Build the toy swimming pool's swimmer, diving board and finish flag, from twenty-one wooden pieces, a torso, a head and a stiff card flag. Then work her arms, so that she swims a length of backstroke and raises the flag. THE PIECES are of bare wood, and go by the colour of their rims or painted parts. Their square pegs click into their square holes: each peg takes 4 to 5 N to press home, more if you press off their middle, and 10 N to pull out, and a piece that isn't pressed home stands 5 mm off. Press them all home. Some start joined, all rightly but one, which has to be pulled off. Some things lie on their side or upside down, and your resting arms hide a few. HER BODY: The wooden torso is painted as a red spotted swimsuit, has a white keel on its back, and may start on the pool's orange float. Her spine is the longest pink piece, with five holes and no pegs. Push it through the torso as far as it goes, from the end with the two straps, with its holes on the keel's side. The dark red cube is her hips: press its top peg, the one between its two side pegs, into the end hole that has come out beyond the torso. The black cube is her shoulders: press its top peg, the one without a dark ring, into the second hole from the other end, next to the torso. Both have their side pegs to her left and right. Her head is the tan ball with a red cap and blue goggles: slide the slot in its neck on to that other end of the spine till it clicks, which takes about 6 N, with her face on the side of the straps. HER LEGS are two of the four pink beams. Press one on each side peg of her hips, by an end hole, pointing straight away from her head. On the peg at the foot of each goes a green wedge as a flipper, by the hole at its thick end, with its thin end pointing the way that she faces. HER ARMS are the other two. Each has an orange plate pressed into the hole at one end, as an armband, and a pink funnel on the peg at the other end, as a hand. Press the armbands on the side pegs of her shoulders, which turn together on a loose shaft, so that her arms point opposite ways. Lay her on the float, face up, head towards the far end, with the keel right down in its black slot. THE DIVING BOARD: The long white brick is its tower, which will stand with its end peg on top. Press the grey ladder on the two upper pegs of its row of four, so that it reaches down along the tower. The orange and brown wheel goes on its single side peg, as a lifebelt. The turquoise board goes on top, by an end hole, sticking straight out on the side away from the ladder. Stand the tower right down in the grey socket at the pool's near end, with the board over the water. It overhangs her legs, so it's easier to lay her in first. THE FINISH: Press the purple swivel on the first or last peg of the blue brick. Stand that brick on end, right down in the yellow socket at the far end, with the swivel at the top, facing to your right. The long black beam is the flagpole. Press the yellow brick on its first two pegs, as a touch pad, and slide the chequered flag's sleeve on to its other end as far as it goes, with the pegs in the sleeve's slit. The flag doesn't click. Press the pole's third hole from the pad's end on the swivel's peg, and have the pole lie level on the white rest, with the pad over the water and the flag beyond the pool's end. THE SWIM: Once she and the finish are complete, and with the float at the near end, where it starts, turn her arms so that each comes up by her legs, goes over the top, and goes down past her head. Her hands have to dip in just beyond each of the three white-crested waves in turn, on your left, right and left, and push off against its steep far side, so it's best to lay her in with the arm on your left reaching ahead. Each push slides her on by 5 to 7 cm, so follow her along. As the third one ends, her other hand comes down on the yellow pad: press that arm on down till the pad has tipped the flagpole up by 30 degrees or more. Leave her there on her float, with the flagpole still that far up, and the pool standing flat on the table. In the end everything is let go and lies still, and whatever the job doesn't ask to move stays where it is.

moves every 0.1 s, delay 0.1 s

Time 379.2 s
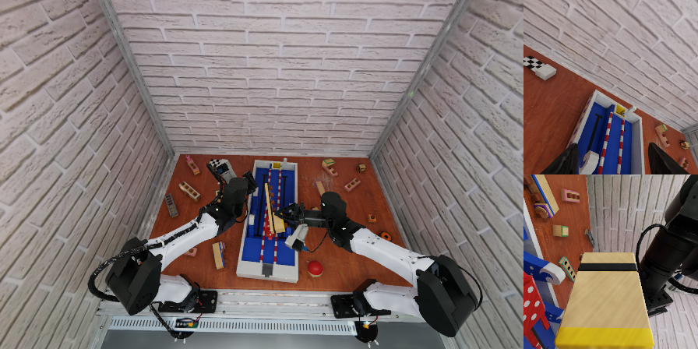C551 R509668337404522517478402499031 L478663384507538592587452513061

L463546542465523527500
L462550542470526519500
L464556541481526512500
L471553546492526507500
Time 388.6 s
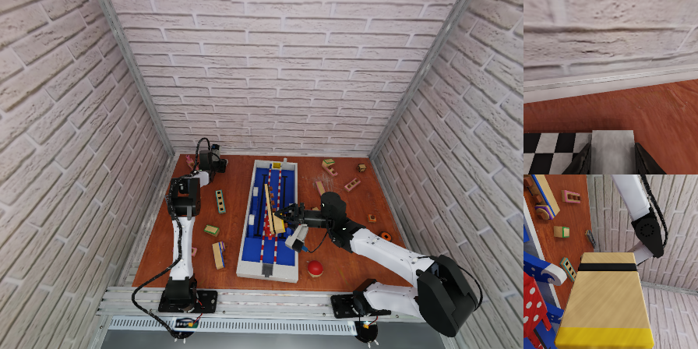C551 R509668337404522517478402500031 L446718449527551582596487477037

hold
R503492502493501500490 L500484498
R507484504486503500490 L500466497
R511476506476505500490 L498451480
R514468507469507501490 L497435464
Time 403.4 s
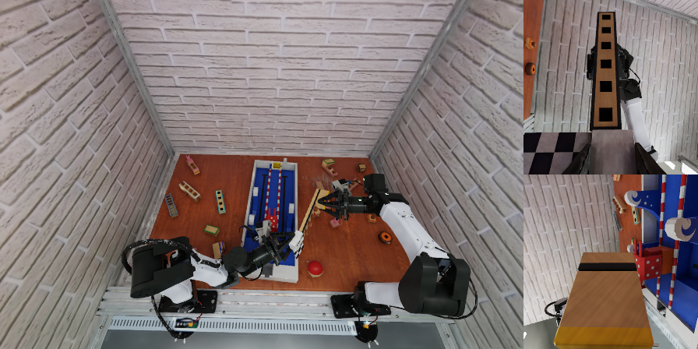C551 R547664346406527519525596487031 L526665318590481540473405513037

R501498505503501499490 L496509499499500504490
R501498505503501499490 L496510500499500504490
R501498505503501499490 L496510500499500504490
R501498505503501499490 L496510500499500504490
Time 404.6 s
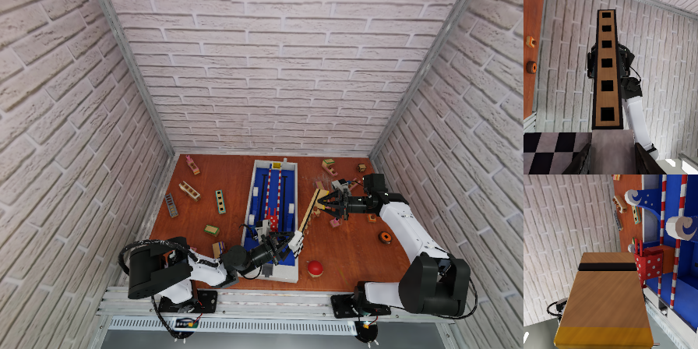C551 R547664346406527519524596486031 L525666318590482539475404514037

R502499504504501499490 L498505500
R502499504504501499490 L498504501
R502499504504500499490 L498503501
R502499504504500499490 L498503500
R502499504504500499490 L498503501
R502499504504501499490 L498503501
R502499504504501499490 L498503501
R502499504504501499490 L498503501
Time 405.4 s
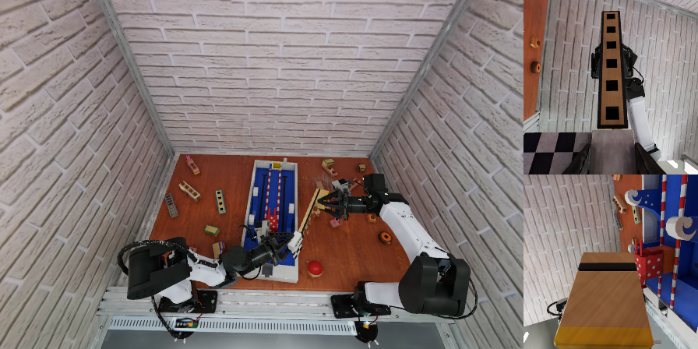C551 R547664347406527519524596487031 L525666318590483540476404514037

R502499504503501499490 L498503501
R502499503503501499490 L498503501
R502500503
R502500502
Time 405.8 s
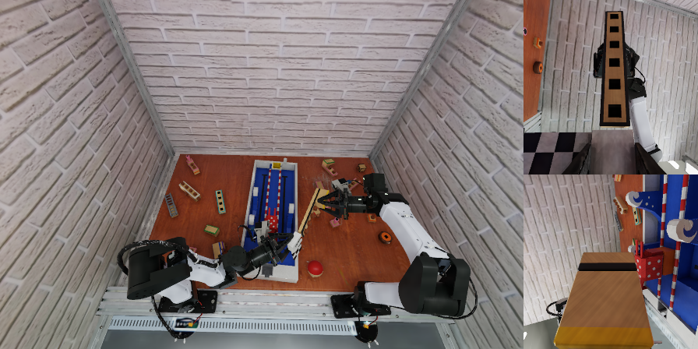C551 R547664347406526520524596488031 L525667318590484540476404514037

R502500502
R502500502
R502500502 L501496500497500501490
R502500502 L502491501494501502490
R502500502 L502491501494500501490
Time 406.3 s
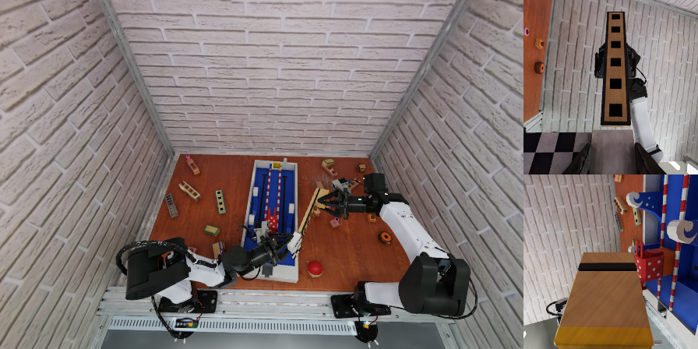C551 R547664347406526520524596489031 L524666318591485540478404516037

L504495502496500501490
L506503502497500502490
L506503502
L505499501
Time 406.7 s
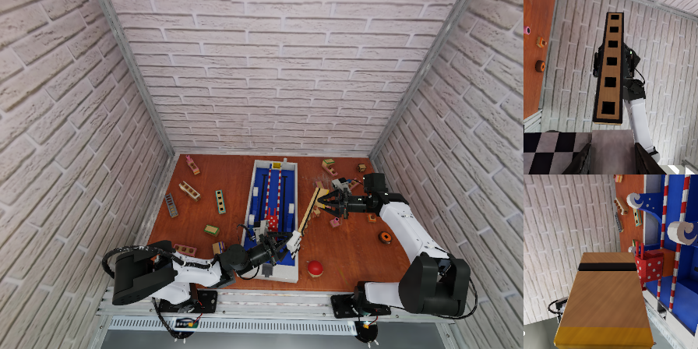C551 R547663347406526520524596489031 L524666318591488540479404518037

L505497501
L505496501
L505495501
L505495501
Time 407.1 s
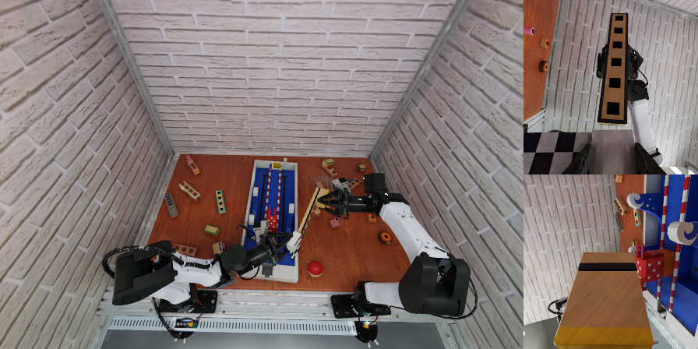C551 R547663347406526520525596489031 L524666318591489540480404518037

L505495501
L504495501
L505495501
L505495501
L505495501
L504495501
L505495501
L504496501
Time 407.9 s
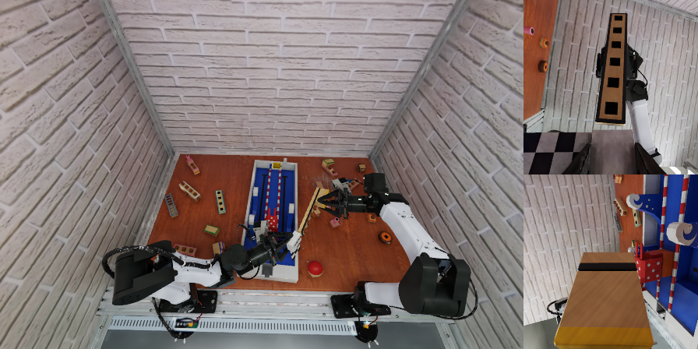C551 R547664347406527520525596490031 L524666318591488540479404518037

L504497501
L504497501
L504497501
L504497501
L503498501
L503498501
L503499500
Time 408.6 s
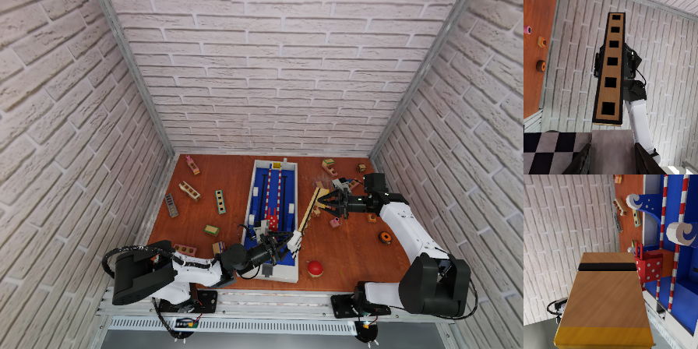C551 R547664347406527520525596490031 L524665318591488540479404519037

L503500500
L503500500
L503500501
L503500500
L503499500
L502499500
L502499500
L503499500
L503499500
L502499500
L502499500
L502500500
L502500500
L502500500
L502500500
L502499500
L502499500
L502499500
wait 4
L501501500501501499490
L500503500
hold
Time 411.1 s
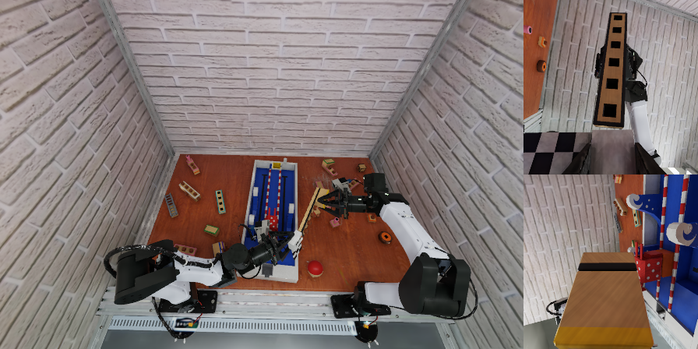C551 R547664347406527520525596490031 L525667318591489540479404519037

L497498500502500497490
L497496500502500497490
L497497499
L496498499
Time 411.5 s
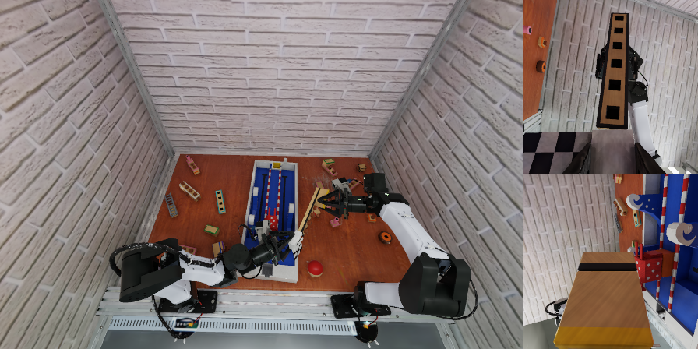C551 R547664347406527520525596490031 L526666319591487540478404519037

L496499499
L496499499
L497499499
L497500499
L497500499
L497500499
L497500499
L497501499
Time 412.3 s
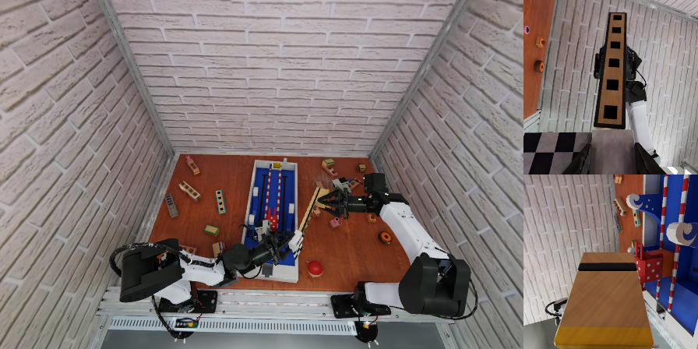C551 R547664347406527520525596490031 L526666319590486540477404519037

L497501499
L497501499
L497501499
L497501499
L497501500
L497503500
L498503500
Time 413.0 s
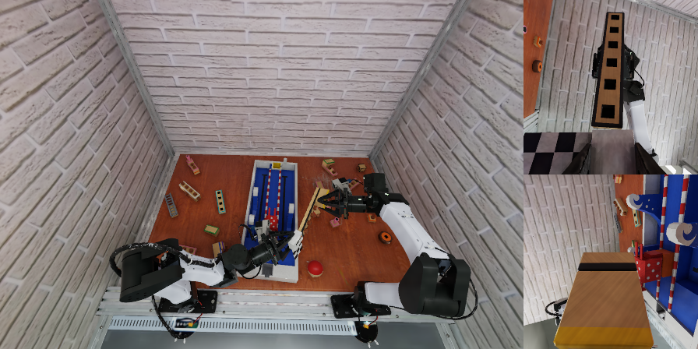C551 R547664347406527520525596490031 L525665319590485541476405518037

L499502499
L499502499
L499502499
L499502499
L499502499
L499503499
L499502499
L500502499
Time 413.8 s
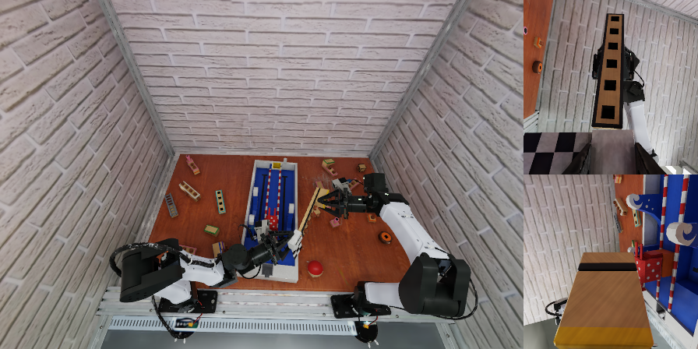C551 R547664347406527520525596490031 L525666319590485541476405518037

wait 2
R499500499 L501501500
L502501502
R499500499499499500490 L502501504501500501490
R499498499 L502500505501499501490
R499498498 L502497504
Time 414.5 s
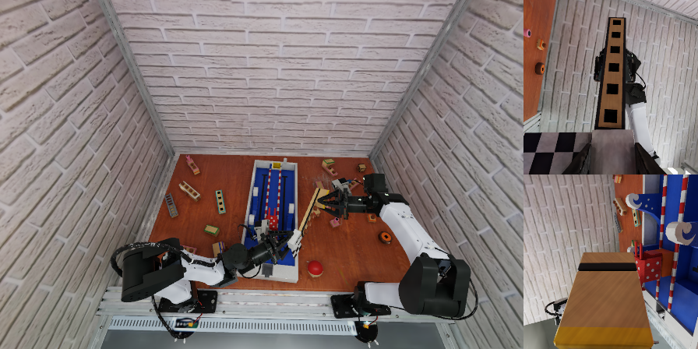C551 R547664347406527520525596490031 L525667320590487541477404518037

R499498498498499501490 L502497505
R499498498 L502496505
R499498498 L502496505500498500490
R499498497 L502496505
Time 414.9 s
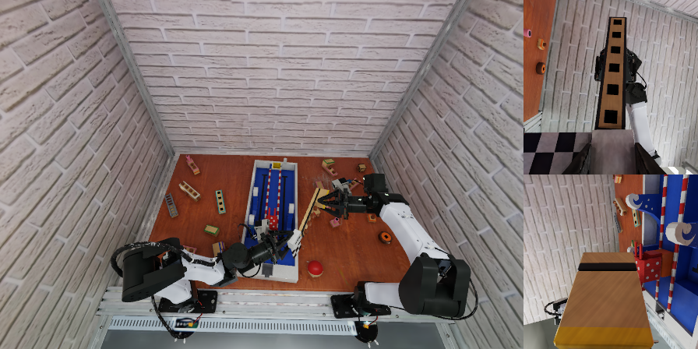C551 R547664347406527520525596490031 L525667320590487540478404518037

R499498497 L502496505
R499498498 L503496504
R499498498 L504497504
R499497499 L505498503
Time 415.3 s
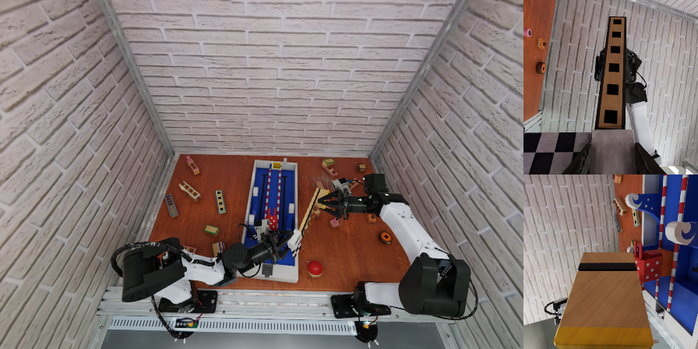C551 R547664347406527520525596490031 L525667320591487540478404518037

R499497499 L507500502500499500490
R498496499 L508501501
R498496498497499502490 L508502501500499501490
R497495498497499503490 L508503500499500502490
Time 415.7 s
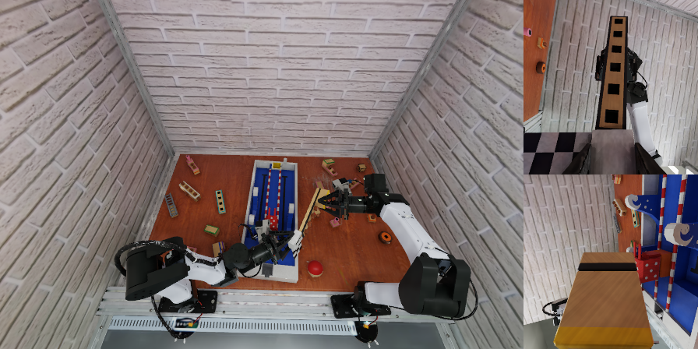C551 R548664347406527521526596490031 L526668319591487540478404518037

R497494498497499503490 L506503501
R497494498497499503490 L507504501499500503490
R497494498497499503490 L507505500499500503490
R497494498497499503490 L506504501499500503490
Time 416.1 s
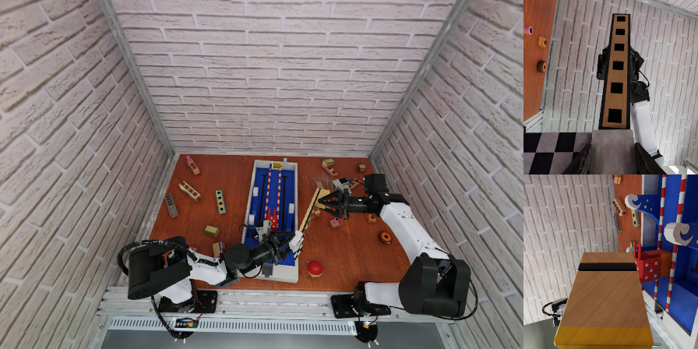C551 R548664347406527521526596490031 L526668319591487539478404518037

R497493498497499503490 L506505501499500503490
R497494498497499503490 L505505501500498503490
R497494498498498503490 L505505502500495502490
R497494498498498503490 L505504502501492502490
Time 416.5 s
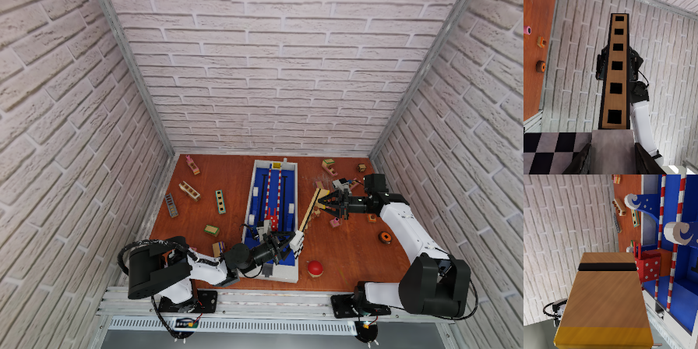C551 R548664347406527521525596489031 L527668319590486540477404517037

R497494498498498503490 L505504503501490501490
R497494499499499503490 L503503505501489501490
R497495499 L502503506501488501490
R497495499 L501502507501490501490
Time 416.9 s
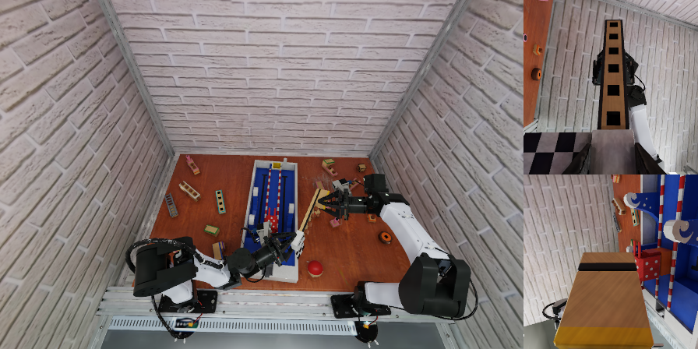C551 R548664347406527520525596488031 L527667319586483547474404514037

R497496499500498502490 L500501507500492501490
R497496499 L499500507500494501490
R498497499500498501490 L498498508500495501490
R498497499 L499498507500495501490
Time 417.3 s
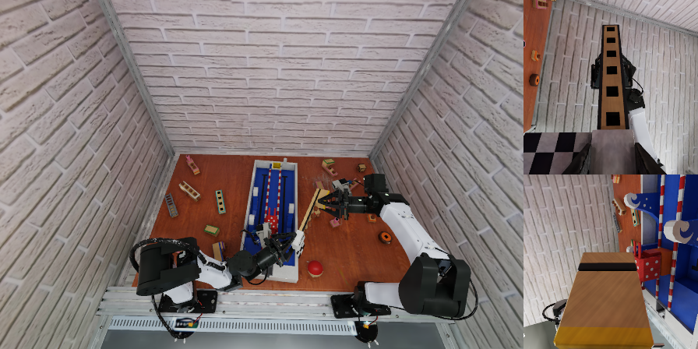C551 R548664347406527520525596488031 L527667319585483550473404512037

R498497499 L499498506500496501490
R498498499 L499499506500496501490
R498498499 L499499506500496501490
R498498499 L499499506500496501490
R498498499 L499499506499496501490
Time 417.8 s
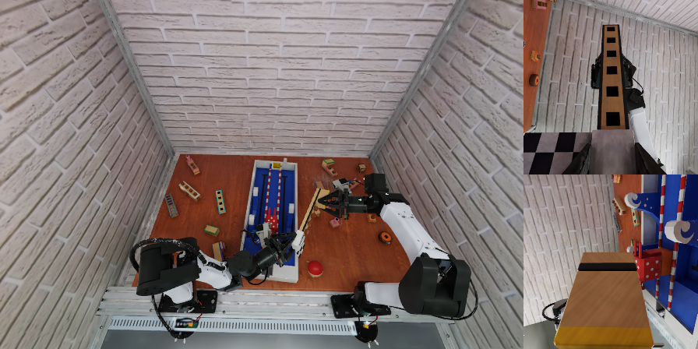C551 R548664347406527520526596489031 L527667319585483550473404512037

R498499499 L499499506499496501490
R499499499 L499500506499496501490
R498499499 L499500506499496501490
R498499499 L499500506499496501490
R499499499 L499500506499496501490
R499499499 L499500506499496501490
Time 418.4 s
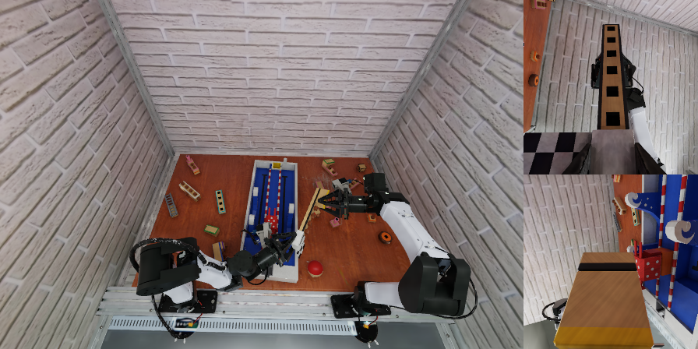C551 R547664347406527520526596489031 L527667319585482550473404512037

R499499499 L499500505499496501490
R498500498 L498500504500497501490
R498500498 L498500503
R499499498 L497500503
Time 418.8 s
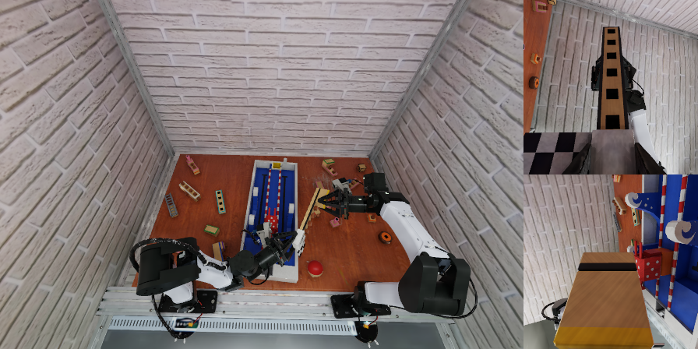C551 R547664347406527520526596489031 L528667320584483552474404512037

R499500499 L497500503
R499499499 L497500503
R499499498 L497500503
R499499498 L497500503
R499499498 L497500503
L498501502
L498501502
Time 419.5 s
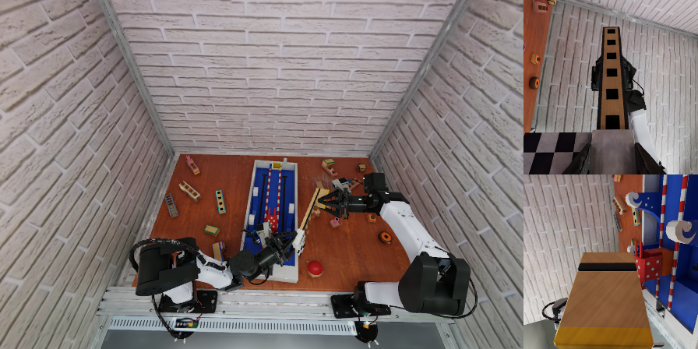C551 R547663347406527519525596489031 L528666320584483552474404512037

L498501502
L498501502
R500500502501500500490 L501496496500502498490
R501501505503501499490 L504492489501506497490
R501501505503501499490 L504492489501506497490
R501501504 L503493491502507496490
R501501504502501499490 L503494492504508496490
R501502503501501499490 L502495492504507496490
R501502503501501499490 L502496492504506496490
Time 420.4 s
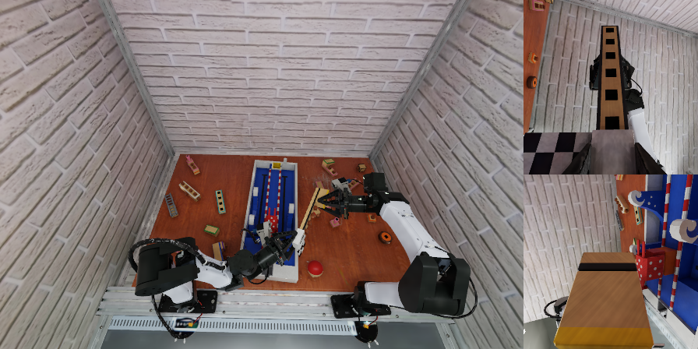C551 R547663347405526519524596489031 L528665320584481550473404510037

R501503502 L503497493502503497490
R500503501 L503498494500501497490
R500504501 L504498495498499498490
R500504500 L505498496496497498490
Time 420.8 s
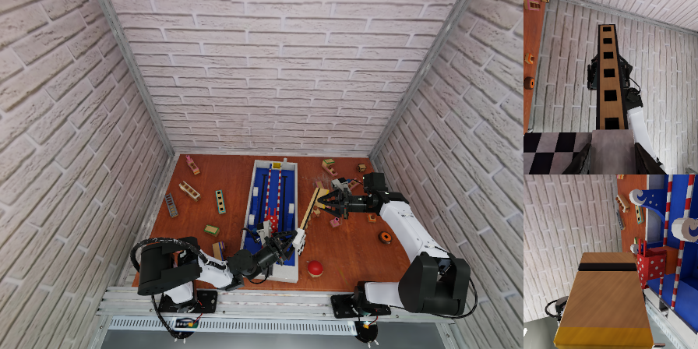C551 R547663347405525518524597489031 L527665320584480551472404509037

R500504499 L506498498496499499490
R500504498502501498490 L506498499496501500490
R500503498503501498490 L506498499497506500490
R500502497503501498490 L506497498497509499490
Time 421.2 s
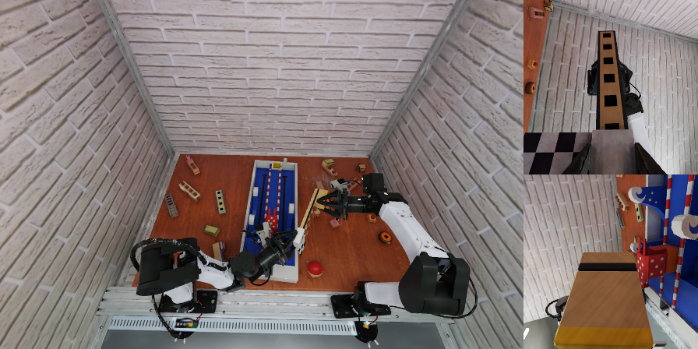C551 R546663346405525517523596488031 L528665321582483555473404510037

R500502497503502498490 L506497499498511498490
R500502496502502498490 L506497499499512498490
R500502495502502498490 L506497499500510497490
R499503493 L507497497500508497490
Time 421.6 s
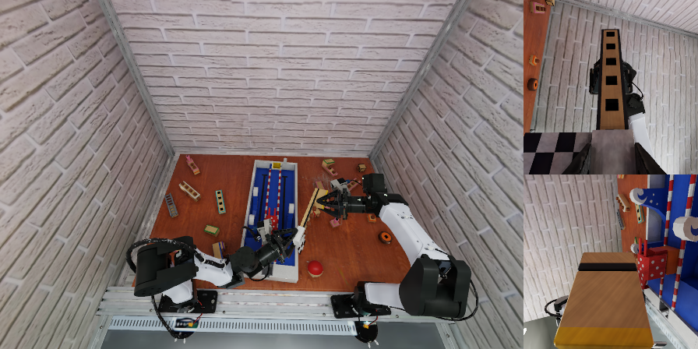C551 R546663347405525519524597490031 L528665322585483550474404511037

R498504491 L508497496500504497490
R497505490 L508498497499501496490
R496505489 L508498498500498496490
R496505489 L508496499500496496490
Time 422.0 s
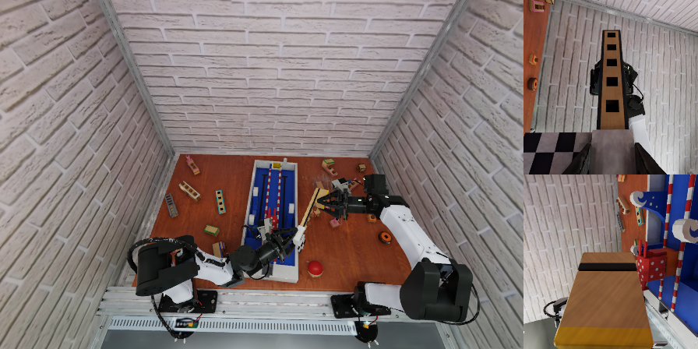C551 R546663345405525520524597490031 L528666322584483551474404511037

R496503490 L508495500501497496490
R498502493 L507495499501500496490
R499503495 L507496499502504496490
R498504494 L507496500502507497490
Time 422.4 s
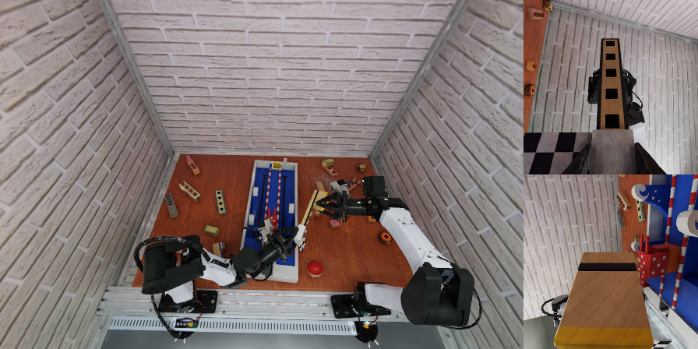C551 R545662344405525519524597492031 L529665323582481554472404509037

R499505494 L507496500500507497490
R498505493 L508496498498507498490
R498505494 L507496497498506498490
R498505494 L507496497498505498490
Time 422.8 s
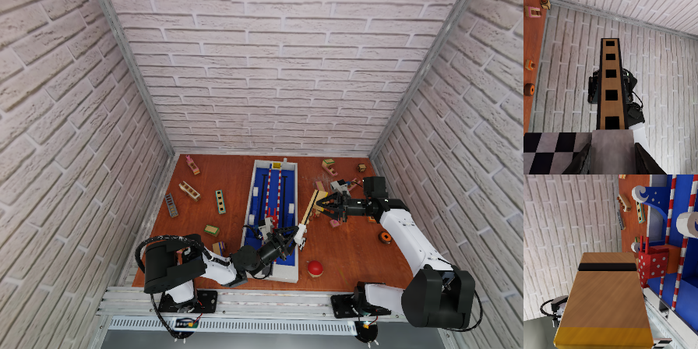C551 R545663344405525520524597492031 L529666324583481552473404509037

R499504495 L506496496498505498490
R499504495 L506496496498505498490
R499504495 L506496496498505498490
R499504495 L506496496498505497490
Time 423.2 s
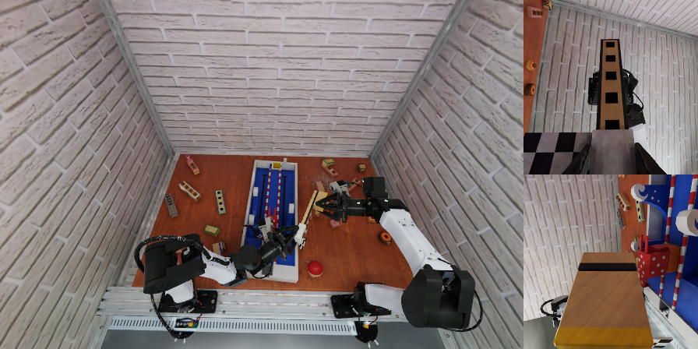C551 R545663343405525519524597491031 L529666324583482553473404509037

R499504495 L506496495498505497490
R500503496 L506496495499505497490
R500503496 L506496495499505497490
R500503496 L506496495499505497490
R500503496 L506496495499505497490
R500503496 L506496495499505497490
R500503496 L506496495499505497490
R500503496 L505496496499504498490
R499503496 L505496496499504498490
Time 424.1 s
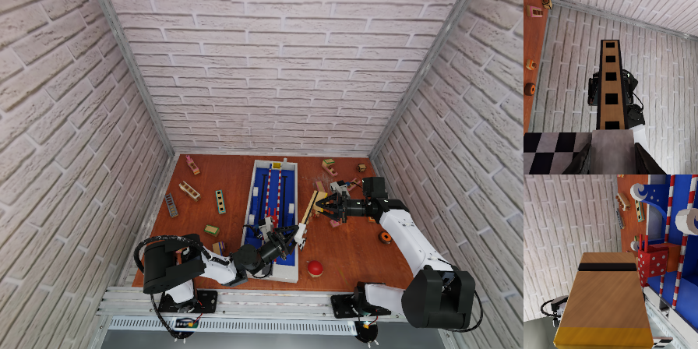C551 R545663343405526520524597491031 L529666324583482552473404510037

R499504496 L505496496499504498490
R499503497 L505496496500504498490
R499503498 L505495497500503498490
R499502498 L504495497500503498490
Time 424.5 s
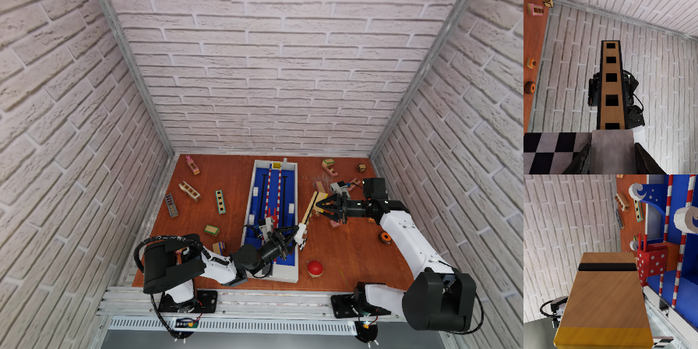C551 R545663343406526520525596490031 L530666324584482552473405511037

R499503498 L504495496500503498490
R502504503501502498490 L504497496501503499490
R505505507502503496490 L503499495501503500490
R507506510503504495490 L503500495
R507506509503504495490 L503500495
R506506508502503496490 L502499496503503500490
R505505507502503496490 L502499497504505499490
R504505506502502497490 L501499498504504499490
R503504504501502497490 L500498498504502499490
R502504502 L500498498503499499490
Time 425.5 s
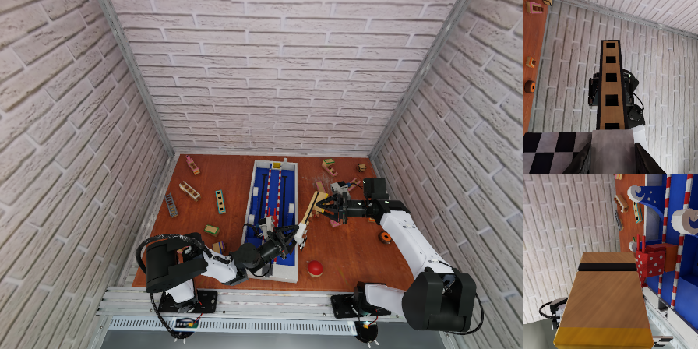C551 R545663343406527521525596490031 L530666325584482550473404511037

R501504501 L500498499502497500490
R501504500 L500498500501495500490
R500504499 L500498501499493501490
R501505500 L500499502498495502490
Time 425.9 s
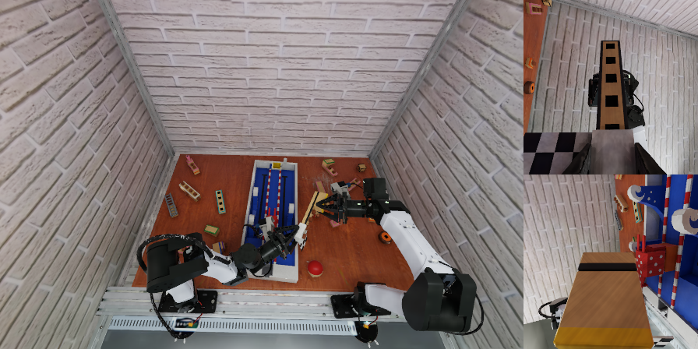C551 R545663343406527521525596490031 L530666325583481552472405511037

R501505501 L500499502498496502490
R500505501 L501499502498500502490
R500504501 L502499502499502502490
R501504501 L503499502500505501490
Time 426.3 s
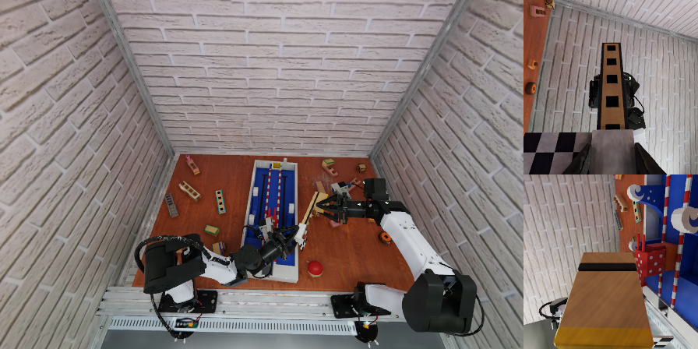C551 R545663343406527521525596489031 L530666325583483553473405512037

R501504501 L504499501501506501490
R500504501 L503499501501505501490
R500504500 L503498500501503500490
R500504499 L502498499502500500490
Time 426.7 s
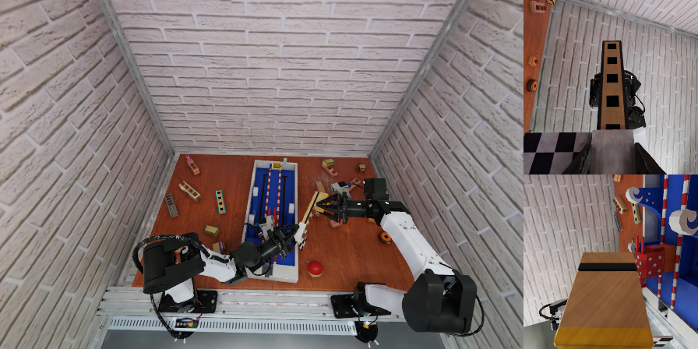C551 R545663343406527522525596489031 L530666326585483550474404513037

R500504498 L501498499502496500490
R500504498 L501498499502497500490
R500504499 L502498499502497500490
R500504499 L502498499
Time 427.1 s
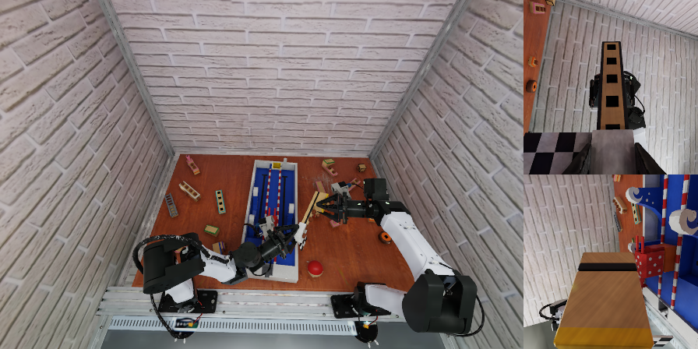C551 R545663343406527522525596489031 L530666325585483551473404513037

R500504499 L502498499
R500504499 L502498499
R500504499 L502498500
R500504499 L502498500
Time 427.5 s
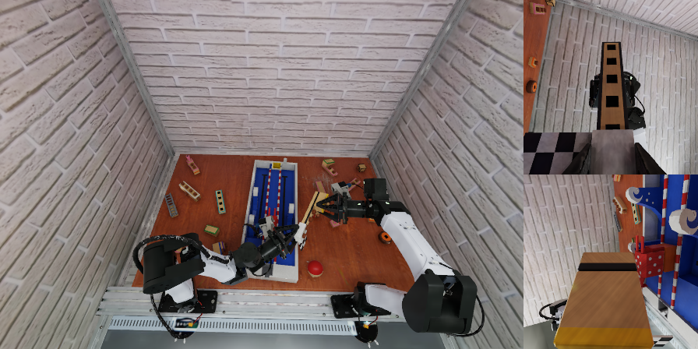C551 R545663343406527522526596489031 L530666325584483551473404512037

R500504500 L502498500
R500504500 L502498500
R500504500 L502498500
R502502502502501499490 L501499498501500500490
R503500505503502499490 L501500496501501500490
R503500505503502499490 L501500496
R503500505503502499490 L501500496
R503500505503502499490 L501500496501501500518
R503500505503502499490 L501500497501501500518
R503500505502501499490 L500500497500501500516
